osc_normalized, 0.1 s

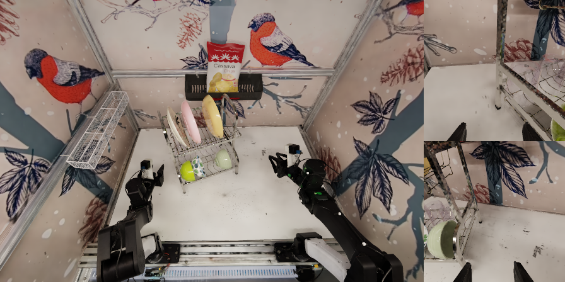R 338 -220 240, 87 45 -21, 43 -89 -13, 37. L 341 329 164, 98 -15 -14, -15 -99 1, 51. Camera -111 62 898, 64 0 -77, -1 -100 -1

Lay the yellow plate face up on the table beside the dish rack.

[-0.004, 0.043, 0.042, 0.005, 0.000, 0.060, 0.20, -0.007, -0.007, 0.015, -0.001, -0.006, -0.033, -0.13]
